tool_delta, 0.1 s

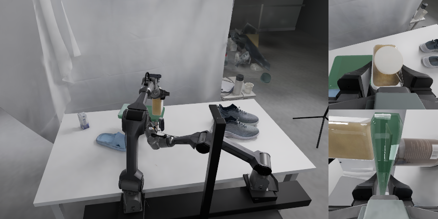R -117 800 1105, -32 0 95, -1 100 0, 22. L -36 683 1141, 15 74 65, 98 -2 -20, 54. Camera 932, 0 56 83, 100 0 0

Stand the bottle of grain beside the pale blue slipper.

R500500500500500500491 L525478470503506497490
